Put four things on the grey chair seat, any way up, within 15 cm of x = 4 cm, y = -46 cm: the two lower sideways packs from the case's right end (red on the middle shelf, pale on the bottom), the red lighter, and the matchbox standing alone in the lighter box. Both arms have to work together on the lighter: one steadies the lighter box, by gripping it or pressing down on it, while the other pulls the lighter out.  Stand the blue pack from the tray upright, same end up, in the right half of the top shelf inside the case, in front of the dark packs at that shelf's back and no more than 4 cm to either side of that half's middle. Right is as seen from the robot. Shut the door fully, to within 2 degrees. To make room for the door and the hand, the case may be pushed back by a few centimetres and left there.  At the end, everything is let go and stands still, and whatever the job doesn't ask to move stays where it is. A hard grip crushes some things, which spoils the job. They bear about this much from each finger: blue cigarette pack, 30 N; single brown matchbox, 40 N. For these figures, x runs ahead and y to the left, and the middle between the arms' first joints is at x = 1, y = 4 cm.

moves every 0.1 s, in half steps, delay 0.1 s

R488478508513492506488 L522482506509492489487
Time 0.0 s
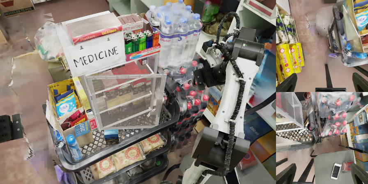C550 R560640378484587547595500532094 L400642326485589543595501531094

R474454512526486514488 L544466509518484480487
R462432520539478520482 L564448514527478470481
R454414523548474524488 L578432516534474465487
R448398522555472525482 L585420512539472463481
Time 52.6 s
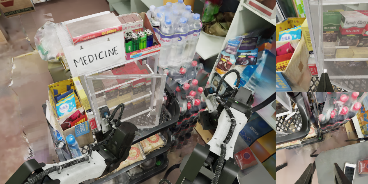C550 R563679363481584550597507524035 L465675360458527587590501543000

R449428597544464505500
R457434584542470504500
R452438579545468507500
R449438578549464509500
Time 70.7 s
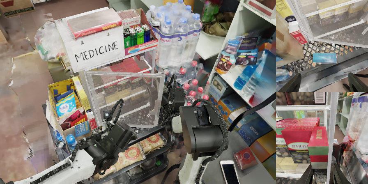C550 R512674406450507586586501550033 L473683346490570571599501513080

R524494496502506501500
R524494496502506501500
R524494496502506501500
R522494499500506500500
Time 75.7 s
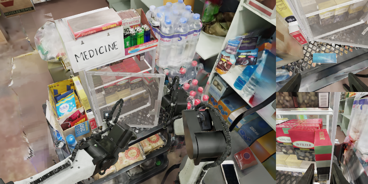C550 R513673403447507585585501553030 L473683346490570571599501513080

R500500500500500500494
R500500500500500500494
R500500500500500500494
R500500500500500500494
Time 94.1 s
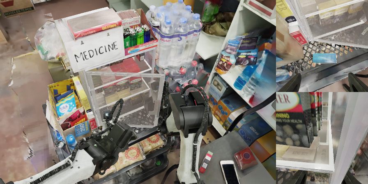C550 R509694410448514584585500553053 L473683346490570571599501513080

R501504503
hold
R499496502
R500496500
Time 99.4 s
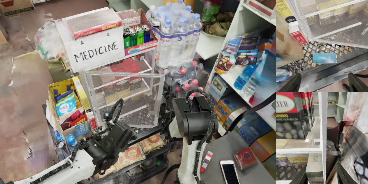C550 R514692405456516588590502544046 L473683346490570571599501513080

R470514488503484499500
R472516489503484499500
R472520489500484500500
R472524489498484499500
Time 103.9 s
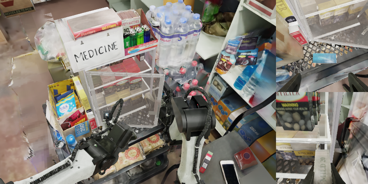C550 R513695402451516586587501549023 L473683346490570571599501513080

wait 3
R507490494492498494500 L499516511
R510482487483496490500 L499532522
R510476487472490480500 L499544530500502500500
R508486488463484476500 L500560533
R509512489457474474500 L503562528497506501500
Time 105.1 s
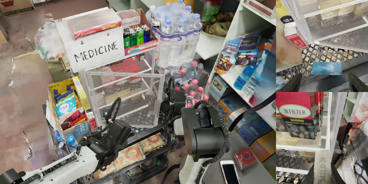C550 R514688401448526581584499554023 L471688351488569572599501515080

R504508506
R503510508
R503510508
R505512509495502497500
R505514509489500495500
R507516510484498491500
R507520510479496488500
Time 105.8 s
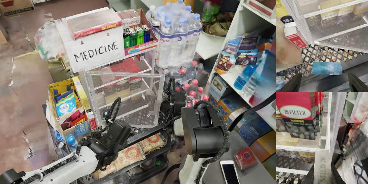C550 R514688401448526581584500554023 L471688351488569572599501515080

R505518509477492487500
R507508508479490488500
R508502506482486487500
R508496506484484486500
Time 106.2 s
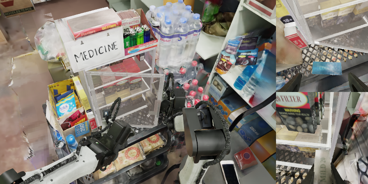C550 R514691401446537576582502557023 L471688351488569572599501515080

R509494504486484487500
R511494501486482487500
R512494499488482488500
R512490497488482488500
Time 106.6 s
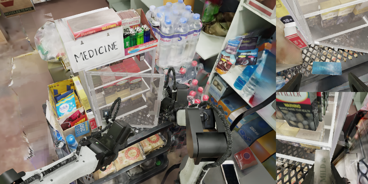C550 R515692400443545568577502563023 L471688351488569572599501515080

R516488494492484490500
R519484493493484490500
R519482493496484494500
R516480494497486497500
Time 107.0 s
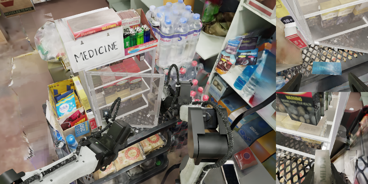C550 R517692399440551562573502568023 L471688352488569572599501515080

R509478495499488497500
R509476495501488498500
R511472496503488499500
R512470499503488499500
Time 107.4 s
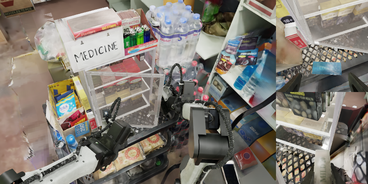C550 R519692397438553558570503572023 L471688352488569572599501515080

R508472502503490499500
R503476503502492501500
R500478504
R501478507
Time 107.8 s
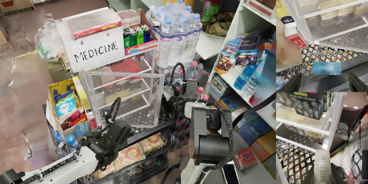C550 R520691396437553556567502574023 L471688352488569572599501515080

R503478508
R503478508
R501482507
R501490503
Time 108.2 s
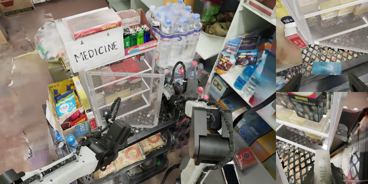C550 R520689397436552556567502574023 L471688352488569572599501515080

hold
hold
hold
hold
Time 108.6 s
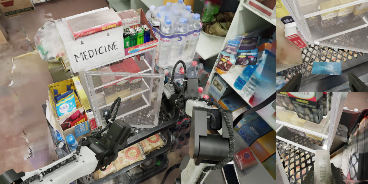C550 R520689397435552555566503575023 L471688352488569572599501515080

hold
R507470494 L504518506497504501500
R513442486501500498500 L508534512497508501500
R513442486 L508538510497508501500
R514438484499498497500 L502544514494506504500
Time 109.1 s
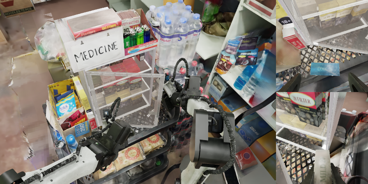C550 R522683397436552557567501575023 L472688352490568573599499514080

R516448479491498496500 L499548517494504504500
R524446476485498495500 L497548521494504504500
R516464479488498497500 L498542514496504505500
R527470470485504495500 L499532511496504505500
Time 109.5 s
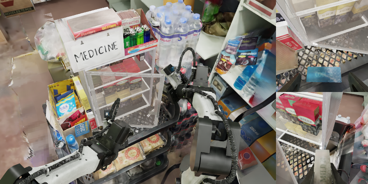C550 R525670396437552558567497574023 L472692354491568573599499513080

R537480462478510494500 L500526504496502505500
R540480466480512495500 L498524504494502504500
R556486464482520492500 L497526503493502506500
R566506458478526490500 L497526501493502506500
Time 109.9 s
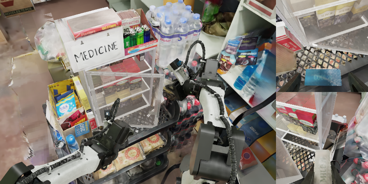C550 R531662393440555559570499572023 L473693355492568573599499512080

R569520461476528489500 L497522501494502504500
R574524459475532486500 L499510502497502503495
R576526458474534486500 L499502502499500502495
R568524463475532486500 L499500502500500500495
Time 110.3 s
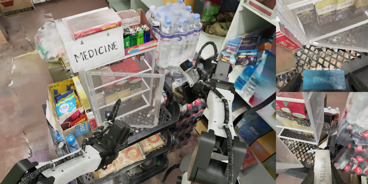C550 R541661387451561562579502562023 L472696355491570571599501511077

R570532457474534486500 L500500500500500500495
R572540454471536487500 L500498500500500500495
R560540460472532489500 L500498500500500500495
R557552452468534492500 L500498500500500500495
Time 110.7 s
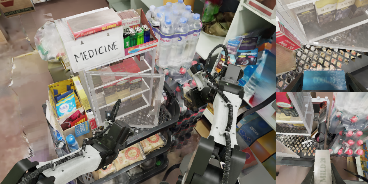C550 R552662382464569563587501549023 L472696355491570571599502511070

R556566446463536494500 L500498500500500500495
R549562450467532496500 L500498500500500500495
R546576442461534498500 L500498500500500500495
R547586436457536498500 L500498500500500500495
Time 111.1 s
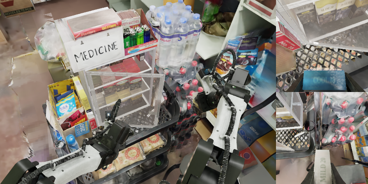C550 R560665377475575561593501537023 L472696355491570571599502511062

R540582441461534500500 L500498500500500500495
R543582436459536499500 L500498500500500500495
R546584433459538499500 L500498500500500500495
R539576439462534500500 L500498500500500500495
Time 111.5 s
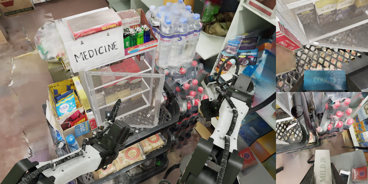C550 R566672370484583554597503523023 L472696355491570571599502511055

R542580433461536500500 L500498500500500500495
R543582430457538498500 L500498500500500500495
R538578436461534500500 L500498500500500500495
R538584432457536502500 L500498500500500500495
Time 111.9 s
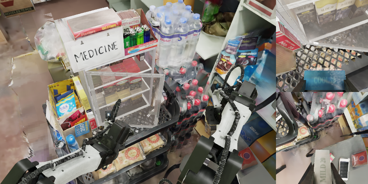C550 R573679364493589546600503509023 L472696355491570571599502511050

R542592429453538502500 L500498500500500500495
R533588434456532504500 L500498500500500500508
R530596430453534507500
R532598426450534508500
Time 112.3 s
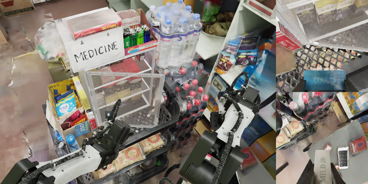C550 R579685358499594535600503494023 L472696355491570571599501511050

R523588436455530508500
R523594431452530509500
R519596430449532510500
R516584437456528510500
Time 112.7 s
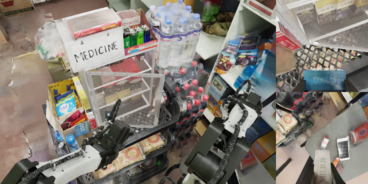C550 R583694352500598521598504482023 L472696355491570571599501511050

R514592432453528511500
R514594432450528512500
R511582439456524510500
R511586437453526511500
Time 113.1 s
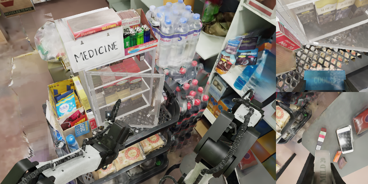C550 R587704347495600506595507470023 L472696355491570571599501511050

R518584438451526511500
R516572446457522507500
R519574445456524509500
R520574443455524508500
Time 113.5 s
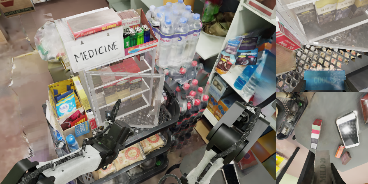C550 R589715342488599491591508460023 L472696355491570571599501511050

R515562448460520506500
R507572446460518506500
R502574448463516505500
R502584453467512505500
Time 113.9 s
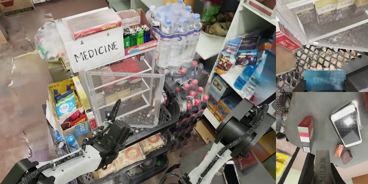C550 R592723339483597482587506451023 L472696355491570571599502511050

R499584455472510505500
R496568461475506502500
R494560466478504501500
R490554465479502502500
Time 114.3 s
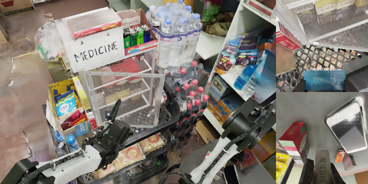C550 R593733337480595477585505448023 L472696355491570571599502511050

R488548464479502502500
R486542463479502502500
R483538461479502503500
R480538458479502503500
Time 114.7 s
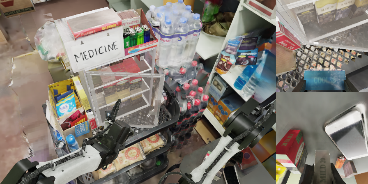C550 R594737338481596478585505447023 L472696355491570571599502511050

R478538457476502504500
R478540457476502504500
R475538453476502504500
R476530456478502505500
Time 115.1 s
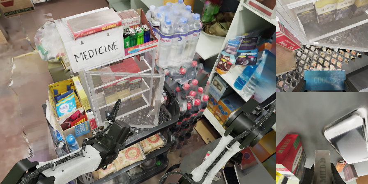C550 R595740338482596478585504447023 L472696355491570571599502511050

R476524456478502505500
R473522454477502507500
R473522453475502506500
R473522453475502506500
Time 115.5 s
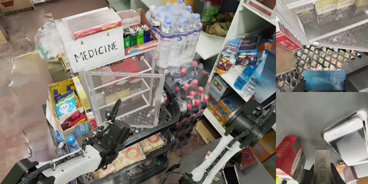C550 R595741338482596478585504447023 L472696355491570571599502511051

R474518457480500506500
R477508468485500504500
R483502479489500504500
R490500489494500504500
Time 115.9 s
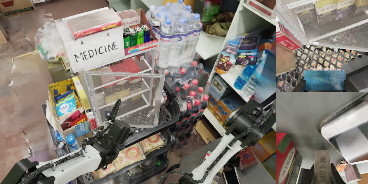C550 R593744334481594471584501446023 L472696355491570571599502511051

R492498494
R493496497
R493496497
R495496497
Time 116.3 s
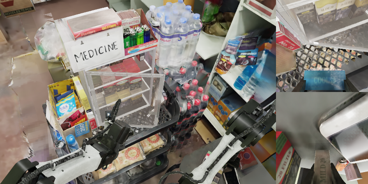C550 R593744333480593470584500446023 L472696355491570571599502511051

hold
hold
hold
hold
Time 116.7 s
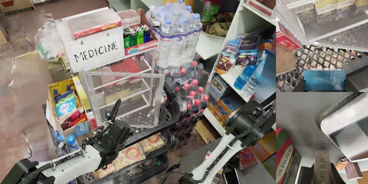C550 R592744332479593469584501446023 L472696355491570571599502511051

hold
R503500503503500499521
R501500503503500499521
R501500503503498499512
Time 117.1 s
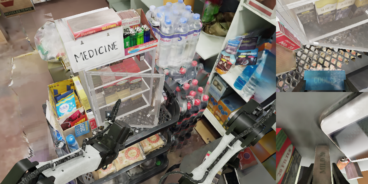C550 R592744332479593469584501446037 L472696355491570571599502511051

R501500503
hold
hold
R503500503
R503500503
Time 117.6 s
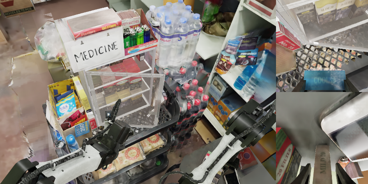C550 R592744332479592468584501446043 L472696355491570571599502511051

R503470508
R502440510
R504422511
R499402513505498498500 L501472498
R493394515508496497500 L502442496
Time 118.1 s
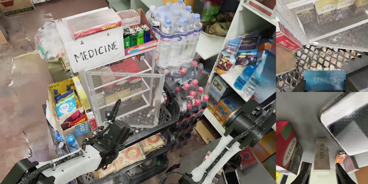C550 R592737333481593470584500446043 L472696355491570571599502511051

R484394526518490495500 L510414492500506500500
R477398536528486493500 L517406486500514500500
R468410540535480492500 L530412474497528503500
R462420540539478492500 L540424466490542507500
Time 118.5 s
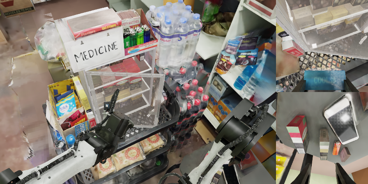C550 R592722337488597479586500450043 L474680356494567574600498510051

R463426542542476491500 L556426464490552508500
R467426549545476488500 L566424467490558508500
R472426555548476487505 L575424471490560507500
R475426559551476486505 L581426473490562507500
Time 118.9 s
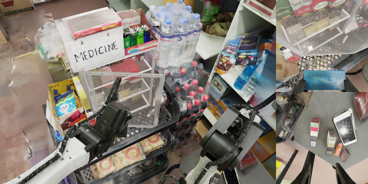C550 R587710341496600497591502460044 L481664354509567574599499489051

R476426562551474484500 L588430477492562507500
R479424565554474483500 L594436482490562508500
R477422569556474484500 L601452487488564512500
R477420569558474485500 L602464490485564513500
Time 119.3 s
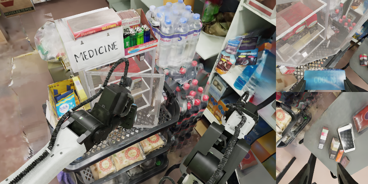C550 R581699346502599517596504471047 L492644354529564571593499463051

R474420567559474487500 L604474493485564513500
R470418565559472487500 L609478497486564511500
R470420561557472491500 L608492504487560509500
R469422558554472492500 L605506506486558511500
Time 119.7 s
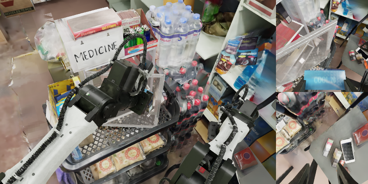C550 R576689351503592539598504482047 L506631357545564562580501440051

R473430554549476494500 L591522502484550510500
R469426554553474496500 L564536494484538510500
R464416554559472496500 L539550483482526510500
R457406555563470496500 L523550478484518510500
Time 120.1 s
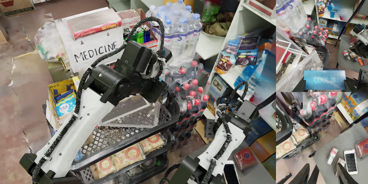C550 R571682354498584554599507492047 L516627361554566552568502426051

R455398554566470495500 L522542486489512506500
R455396554567468493500 L526536492490510502500
R454396552568468496500 L527534495490510502500
R450396545568466496500 L524534496492508503500
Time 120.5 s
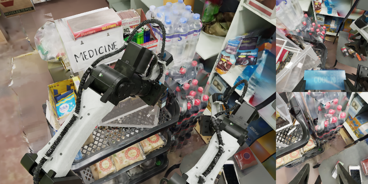C550 R564672358490569572599509505047 L517628359555568549565502424051

R447394539567466498500 L518530499494506504500
R440394525568466500500 L509514500
R436394515566466504500
R430398499565464508500
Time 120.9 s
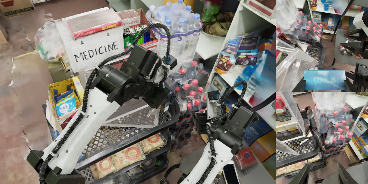C550 R556663361479549585598507520047 L519632358556570545562500422051

R427400486561462511500
R424406474559462512500
R422410464558462513500
R440426472544470509500
